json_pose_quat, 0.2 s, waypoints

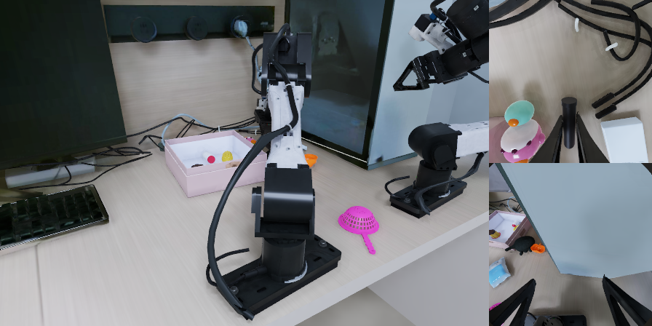R 111 -253 230, 83 -2 -55, 0 -100 3, 92. L 447 -119 19, 29 3 -96, -30 -95 -12, 16. Camera -304 495 377, 75 -53 -41, -58 -82 0
{"right": {"position": [0.111, -0.253, 0.230], "rotation": [0.014, 0.881, 0.007, 0.474], "gripper": 0.092}, "left": {"position": [0.447, -0.119, 0.019], "rotation": [0.037, -0.976, 0.159, -0.145], "gripper": 0.016}}

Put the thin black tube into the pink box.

{"left": {"position": [0.446, -0.119, 0.067], "rotation": [0.037, -0.976, 0.160, -0.142], "gripper": 0.000}}
